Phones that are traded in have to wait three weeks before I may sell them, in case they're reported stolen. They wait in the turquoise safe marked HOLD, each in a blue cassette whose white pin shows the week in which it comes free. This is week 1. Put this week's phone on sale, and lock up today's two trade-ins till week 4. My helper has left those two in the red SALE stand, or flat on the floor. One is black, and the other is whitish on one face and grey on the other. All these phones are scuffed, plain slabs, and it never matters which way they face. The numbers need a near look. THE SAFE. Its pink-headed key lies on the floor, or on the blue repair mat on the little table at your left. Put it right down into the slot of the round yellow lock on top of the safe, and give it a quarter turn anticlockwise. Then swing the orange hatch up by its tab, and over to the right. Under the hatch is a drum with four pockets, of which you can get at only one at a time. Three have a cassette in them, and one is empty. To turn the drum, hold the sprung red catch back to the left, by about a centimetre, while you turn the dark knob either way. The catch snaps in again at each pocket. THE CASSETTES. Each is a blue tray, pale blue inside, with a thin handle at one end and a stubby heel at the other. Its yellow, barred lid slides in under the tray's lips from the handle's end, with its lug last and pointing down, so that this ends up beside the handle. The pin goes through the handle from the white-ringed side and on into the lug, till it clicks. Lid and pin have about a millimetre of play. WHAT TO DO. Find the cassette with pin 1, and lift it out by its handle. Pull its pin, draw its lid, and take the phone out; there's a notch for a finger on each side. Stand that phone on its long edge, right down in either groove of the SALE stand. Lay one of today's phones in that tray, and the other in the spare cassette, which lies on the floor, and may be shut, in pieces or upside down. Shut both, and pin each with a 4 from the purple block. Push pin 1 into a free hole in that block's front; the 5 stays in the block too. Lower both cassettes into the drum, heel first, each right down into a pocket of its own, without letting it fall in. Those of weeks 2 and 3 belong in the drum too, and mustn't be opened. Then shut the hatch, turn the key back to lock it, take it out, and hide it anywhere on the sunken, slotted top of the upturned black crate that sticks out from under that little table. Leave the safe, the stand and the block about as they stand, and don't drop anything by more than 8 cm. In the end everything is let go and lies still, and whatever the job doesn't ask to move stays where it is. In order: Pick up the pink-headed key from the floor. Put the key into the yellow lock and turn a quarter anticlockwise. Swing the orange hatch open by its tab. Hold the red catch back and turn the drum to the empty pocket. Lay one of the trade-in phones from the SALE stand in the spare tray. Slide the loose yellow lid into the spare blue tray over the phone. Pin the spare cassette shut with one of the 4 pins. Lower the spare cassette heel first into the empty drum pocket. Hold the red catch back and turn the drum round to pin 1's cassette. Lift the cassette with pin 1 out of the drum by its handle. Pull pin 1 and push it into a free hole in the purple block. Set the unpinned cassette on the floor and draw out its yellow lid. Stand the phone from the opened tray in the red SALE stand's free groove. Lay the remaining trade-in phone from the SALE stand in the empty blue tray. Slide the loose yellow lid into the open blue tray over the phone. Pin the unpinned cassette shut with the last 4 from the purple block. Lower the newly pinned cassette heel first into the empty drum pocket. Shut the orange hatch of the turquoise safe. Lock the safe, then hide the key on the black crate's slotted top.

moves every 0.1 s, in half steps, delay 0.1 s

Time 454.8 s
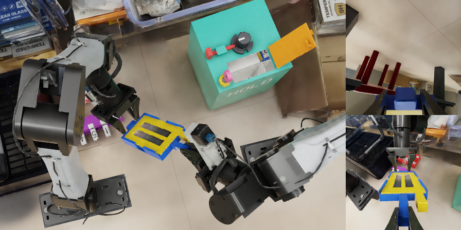C580 R506712269428554544563523574014 L475745284538574445563523574047

L485474526504504500500
L477468529509508499500
L469462528511512500500
L452460510518522499500
